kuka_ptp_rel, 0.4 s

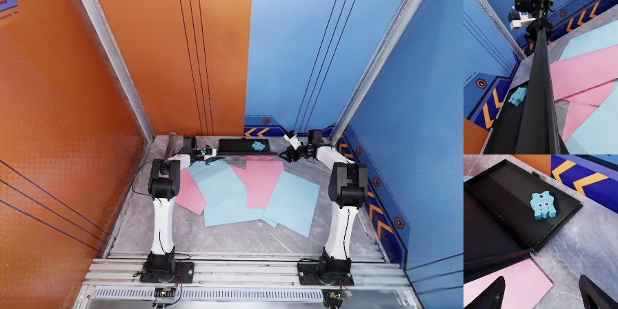R joints -3 127 98 -23 -39 -32, 552 -225 99, 51 59 -62, 71 -70 -8, 75. L joints -3 138 96 5 79 67, 512 110 110, 10 -99 -12, -86 -2 -51, 18. Camera -140 54 873, 65 1 -76, 1 -100 0

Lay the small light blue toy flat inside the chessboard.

R: PTP_REL {A1 -4.32, A2 -7.31, A3 -14.16, A4 10.99, A5 -9.60, A6 -0.72}
R: GRIP(84.2)
L: PTP_REL {A1 -0.27, A2 3.98, A3 2.35, A4 20.84, A5 -2.19, A6 -33.26}
L: GRIP(15.5)
